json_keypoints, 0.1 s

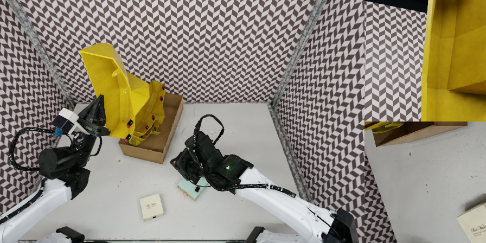R 231 -34 227, 42 60 -68, -33 -59 -73, 28. L 297 167 471, 65 -38 65, -44 -90 -9, 3. Camera -117 -60 870, 64 1 -77, 0 -100 0
{"right": {"points": [180.1, -106.5, 308.1, 239.1, -20.3, 244.4, 223.1, -48.5, 209.4]}, "left": {"points": [218.7, 213.4, 392.4, 291.8, 157.1, 469.9, 301.8, 177.6, 472.1]}}

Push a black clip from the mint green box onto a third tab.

{"right": {"points": [185.9, -113.2, 297.2, 239.0, -35.2, 219.4, 221.5, -67.6, 189.4]}, "left": {"points": [218.7, 213.4, 392.4, 292.5, 158.4, 470.1, 301.2, 176.3, 471.9]}}
